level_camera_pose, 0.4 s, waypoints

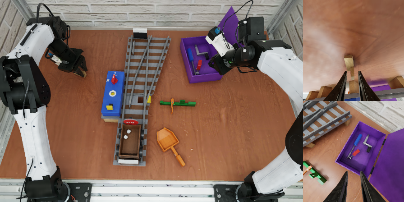R 234 588 453, -30 82 50, 80 -7 59, 29. L -290 689 478, 29 96 -4, 35 -7 93, 25. Camera 716, 0 90 44, 100 0 0
R559647363470582550580493559029 L428672369529596496535493593025

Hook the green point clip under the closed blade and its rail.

R549644351438568539553499585032 L428672370529596496535493593026
